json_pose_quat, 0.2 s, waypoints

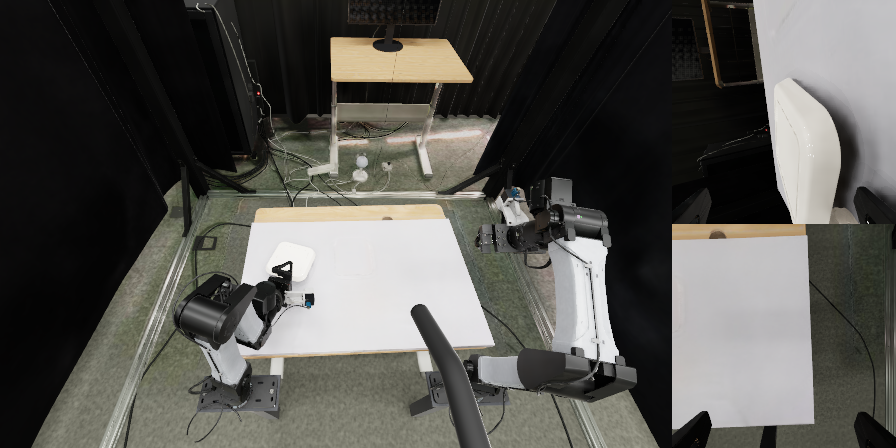R 279 -360 334, 45 -2 -89, -2 -100 0, 95. L 329 199 82, 89 -28 -35, -33 11 -94, 95. Camera -121 70 924, 62 -3 -79, -2 -100 2
{"right": {"position": [0.279, -0.360, 0.334], "rotation": [0.005, 0.973, -0.011, 0.231], "gripper": 0.095}, "left": {"position": [0.329, 0.199, 0.082], "rotation": [0.338, -0.485, 0.662, -0.460], "gripper": 0.095}}

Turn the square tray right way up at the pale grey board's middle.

{"left": {"position": [0.340, 0.196, 0.087], "rotation": [0.345, -0.482, 0.656, -0.468]}}
